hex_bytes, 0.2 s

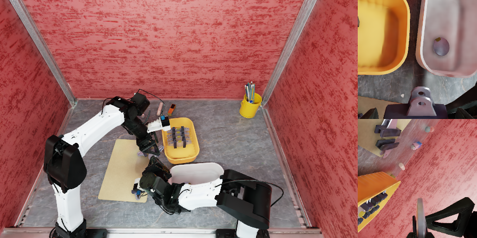R -98 742 393, -26 27 93, -61 -79 6, 7. L -89 713 437, 54 82 -18, 20 -33 -92, 70. Camera 888, 0 77 63, 100 0 0

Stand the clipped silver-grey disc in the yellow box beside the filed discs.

7FB7FD800800800800FFF8098027E880280880039F
